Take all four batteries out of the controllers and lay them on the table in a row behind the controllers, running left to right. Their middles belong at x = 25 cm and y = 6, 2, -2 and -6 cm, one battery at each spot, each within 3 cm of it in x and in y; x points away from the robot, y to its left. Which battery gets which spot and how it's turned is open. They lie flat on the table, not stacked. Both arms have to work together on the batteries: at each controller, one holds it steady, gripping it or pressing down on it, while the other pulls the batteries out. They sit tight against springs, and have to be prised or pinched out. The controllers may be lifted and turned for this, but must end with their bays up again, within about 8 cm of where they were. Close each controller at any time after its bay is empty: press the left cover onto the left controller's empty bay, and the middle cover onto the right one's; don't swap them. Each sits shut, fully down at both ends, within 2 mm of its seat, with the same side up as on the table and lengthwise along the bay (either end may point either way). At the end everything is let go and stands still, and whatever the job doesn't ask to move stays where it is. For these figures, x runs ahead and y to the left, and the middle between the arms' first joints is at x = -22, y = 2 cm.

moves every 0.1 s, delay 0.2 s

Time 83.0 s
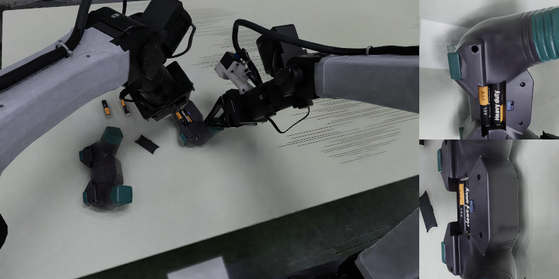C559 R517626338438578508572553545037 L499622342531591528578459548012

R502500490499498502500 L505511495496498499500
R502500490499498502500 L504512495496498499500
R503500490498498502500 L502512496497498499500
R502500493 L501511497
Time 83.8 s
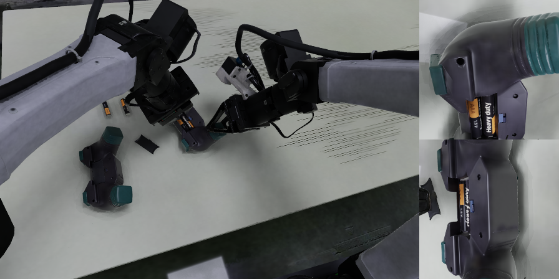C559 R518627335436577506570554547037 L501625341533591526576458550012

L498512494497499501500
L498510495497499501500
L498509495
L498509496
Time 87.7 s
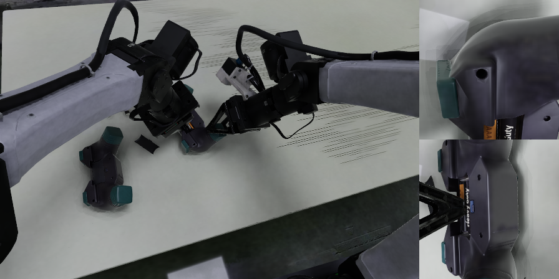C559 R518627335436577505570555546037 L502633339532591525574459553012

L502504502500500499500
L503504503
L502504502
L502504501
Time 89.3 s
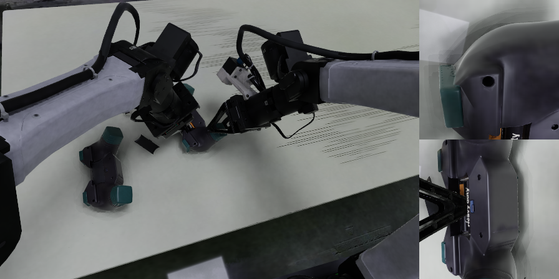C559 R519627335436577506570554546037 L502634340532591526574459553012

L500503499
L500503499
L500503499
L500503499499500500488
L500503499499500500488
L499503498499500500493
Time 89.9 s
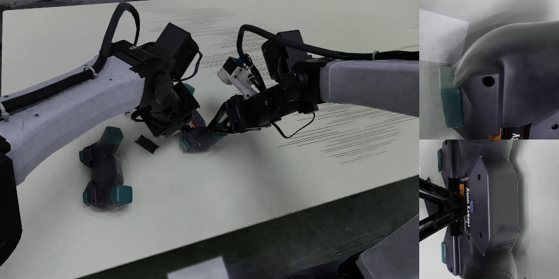C559 R519627335436577506570554546037 L502634340533591526574459553010

L499503498499500501493
L499503498499500501493
L499503499
L499503498
L499503498
L499503498
L499503498
L499503498
L499503498
L499503498
L499503498
L499503498
L499503498
L499503498
L499503498
L500497499500500500493
L500492500501500499493
R500501500 L498486499
R501501500 L496480497501499500493
R501503499 L497480498
R501503499500500499500 L497480498
R502504499 L498479499
R503505499 L498479499
R503506498499501498500 L498479499
R503507498 L498479499
R503506499 L498480500
R504506500 L499481501503500499493
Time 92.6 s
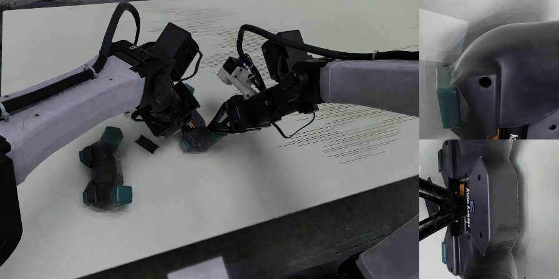C559 R519626335436577506570555546037 L502634340532591525574459553008

R504504501500501498500 L500477503504501498493
R504504502 L499474504504501498493
R504504503501502498500 L498466508504501496493
R505503504502502497500 L497457512505501495493
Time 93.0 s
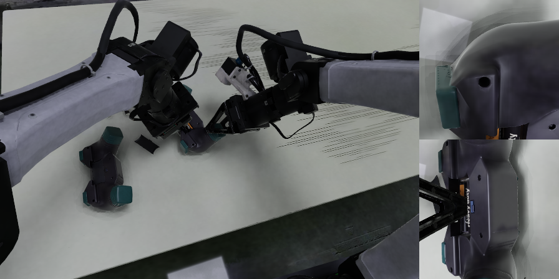C559 R518626334434575504568557547037 L501633338531592524574461555008

R506504505502502496500 L493451523508502491493
R506504505502502496500 L486451531510503488493
R506504505502502496500 L486463527508503491493
R506504505502502496500 L482475529508503491493
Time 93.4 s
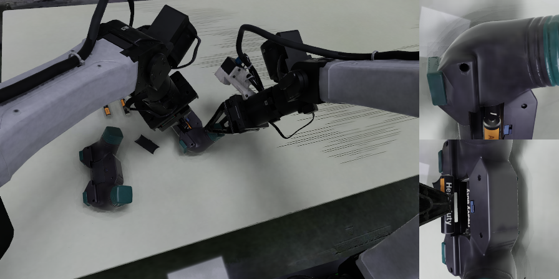C559 R517625334433574504567558547037 L500625340533591525573459554008

R506504505502502496500 L482485531508504490493
R506504505502502496500 L485490530508505490493
R506504504502502496500 L481503531507504491493
R505504504501502497500 L482517531506505491493
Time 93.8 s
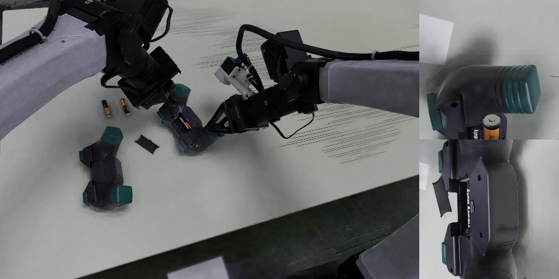C559 R517625334434575504567557547037 L493619348540586530569450552008

R504503503 L487524523503505493493
R503502502 L491540514500505496493
L495545510499504498493
L497545505498504499493
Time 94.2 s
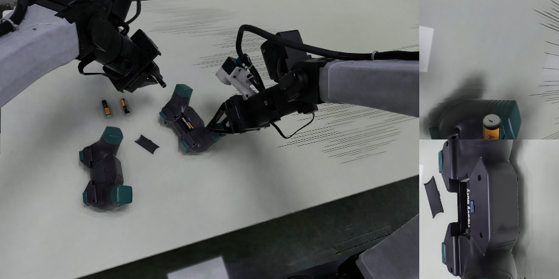C559 R518626335436576505569555547037 L487619358548580536565440547008

L495544502497503500493
L494542501497502500493
L494539501497502500493
L494537501497501500493
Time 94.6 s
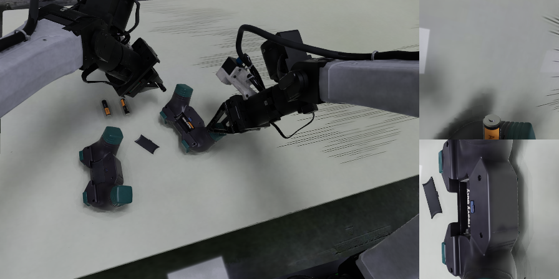C559 R518626335436577506569555547037 L488625360550579536565438545008

L494536500497501500493
L494535499497501500493
L494533499496501500493
L494532499496501500493
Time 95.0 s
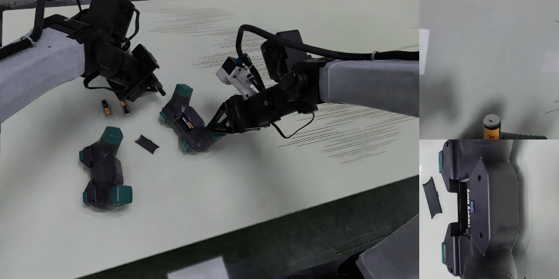C559 R518626335436577506569555547037 L487629360550578537564438545008

L494533500497501500493
L495530500497502500493
L495528499497502500493
L495526499497501500493
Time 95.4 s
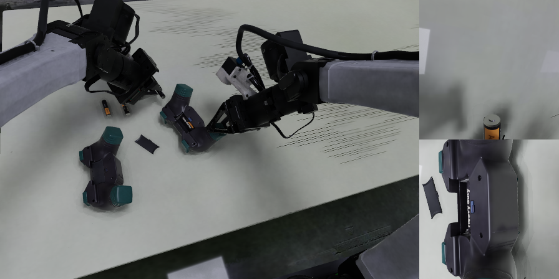C559 R518626335436577506569555547037 L487632360550579536564438545008

L494524499
L494523499
L494523499
L495521499
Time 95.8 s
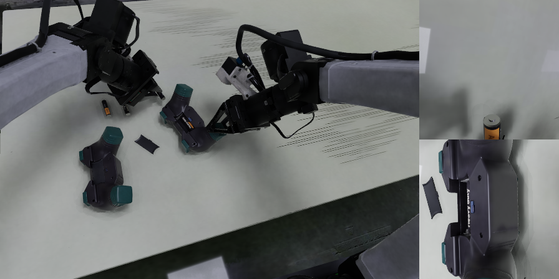C559 R518626335436577506569555547037 L487633360550579536564438545008

L497514498
L500506499
hold
hold
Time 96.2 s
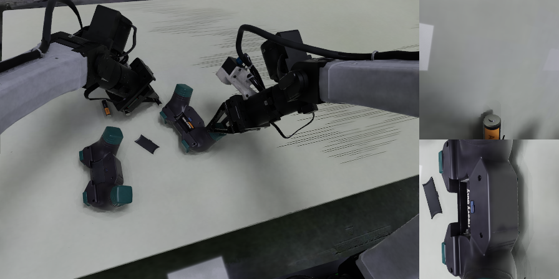C559 R518626335436577506569555547037 L486639360550580534565440546008

L501500500500500500514
L501500500500500500513
L501500500500500500510
hold
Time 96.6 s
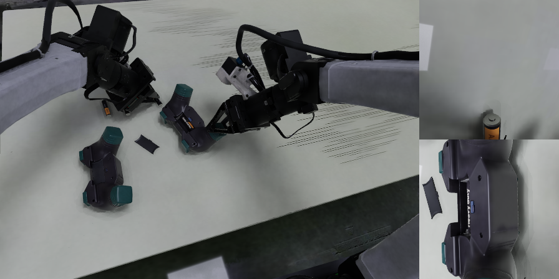C559 R518626335436577506569555547037 L486638360551579534565439546015

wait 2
L499497499
L499492498
L498481497
L498469497
L501453497
L504437500505500499500
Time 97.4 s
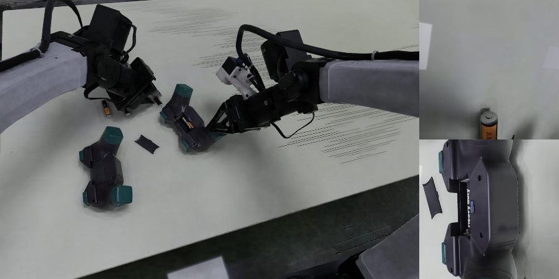C559 R518626335436576506569555547037 L486638359551580532565440547020

L513428499510500497492
L513430505513499496492
L518428499513499495500
L525444486512498494500
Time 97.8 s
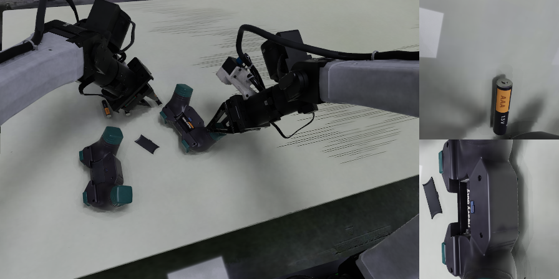C559 R518626335436576506569555547037 L485633355549582527566444550015

L531458475511497493500
L526466475508497494500
L524474475507497493500
L521480479508496493500
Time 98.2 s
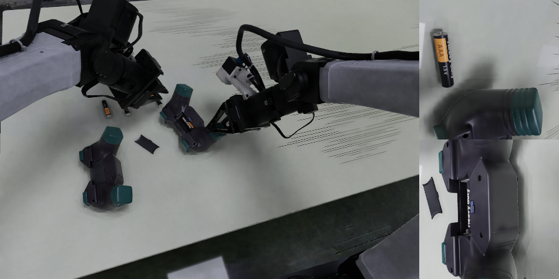C559 R518626335436576506569555547037 L492624351553577535563436543013

L517483480507496494500
L516485484506496495500
L512484490506497495500
L509482494506496495500
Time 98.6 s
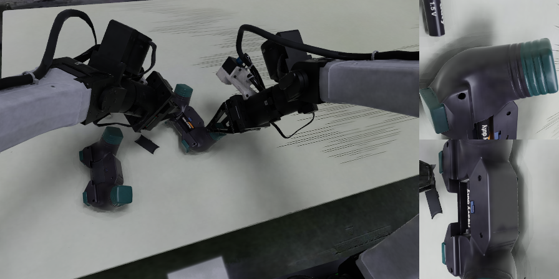C559 R518626335436576506569555547037 L498627343556573539560432541013

L507480496506497495500
L507475499506498496500
L507474501506498496500
L507473503506498496500
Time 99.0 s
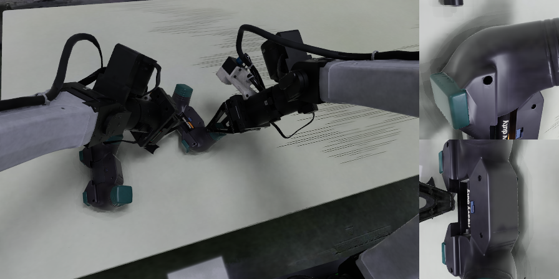C559 R518626335436576506569555547037 L500632339557572540559431542013

L506477501506498496500
L507479501506499496500
L506478501505499497500
L506477502505499497500
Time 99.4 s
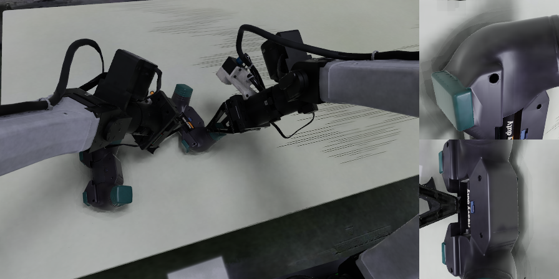C559 R518626335436576506569555547037 L501633339557571542558429541013

L506478503505499497500
L505478503505499497500
L505478503504499497500
L505478502504499497500
